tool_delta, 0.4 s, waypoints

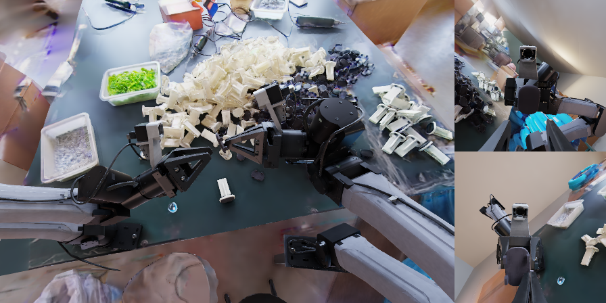R -9 349 214, -100 -1 5, 3 62 78, 2. L -63 353 190, 89 -31 33, 4 -67 -74, 39. Camera 628, -4 87 49, 100 5 0

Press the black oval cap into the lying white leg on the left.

R492499500502499502498 L500500500501500500499
